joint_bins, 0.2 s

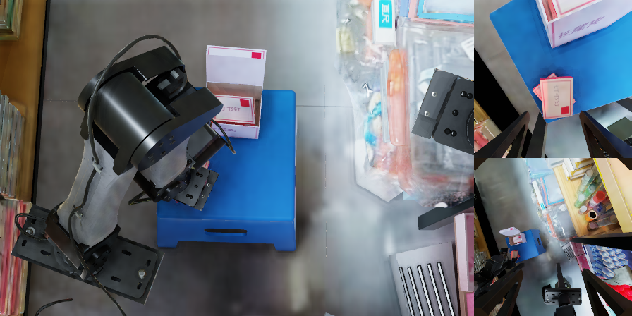R joints 15 78 100 -85 7 14, 277 -175 783, 46 0 -89, -1 -100 0, 92. L joints -27 120 16 25 -4 -22, 179 164 334, 20 0 -98, -8 -100 -2, 78. Camera -9 0 1459, 22 7 -97, 34 -94 1

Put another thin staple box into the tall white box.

128 128 128 128 128 128 255 128 128 127 129 128 128 217
